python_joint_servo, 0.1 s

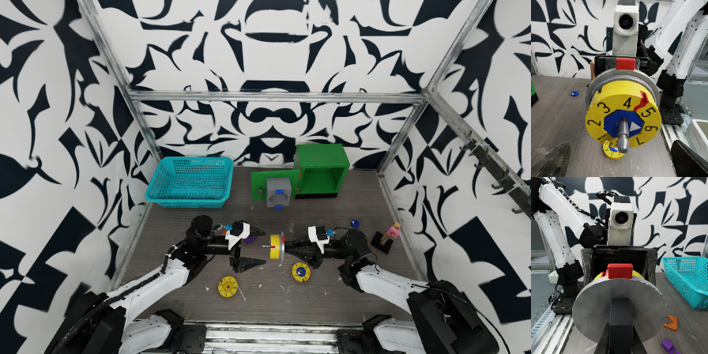R joints 24 79 24 63 -67 7, 210 -42 239, -1 100 4, 100 1 -2, 14. L joints -27 71 31 28 62 8, 210 37 236, 1 -100 -9, -100 -2 6, 89. Camera -60 27 873, 65 0 -76, 2 -100 1
right.servo_j([0.417, 1.385, 0.412, 1.099, -1.161, 0.129])
right.gripper.move(0.014)
left.servo_j([-0.479, 1.246, 0.541, 0.497, 1.088, 0.131])
left.gripper.move(0.089)

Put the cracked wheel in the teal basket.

right.servo_j([0.417, 1.385, 0.413, 1.099, -1.161, 0.129])
right.gripper.move(0.000)
left.servo_j([-0.521, 1.258, 0.553, 0.581, 1.048, 0.108])
